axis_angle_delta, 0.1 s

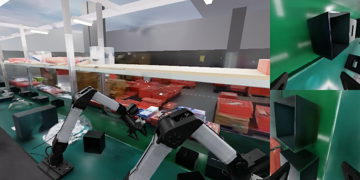R 336 -610 60, 63 -20 -75, -77 -6 -63, 94. L 398 -75 75, 14 -65 -75, -13 -76 63, 94. Camera -316 -467 593, 83 51 -24, 53 -85 0

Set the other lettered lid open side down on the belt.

right position: -2.8 3.7 3.1; rotation: -0.42 0.67 0.62 9.8; gripper: 9.3
left position: -2.0 3.2 5.0; rotation: 0.27 -0.56 -0.78 10.3; gripper: 9.5
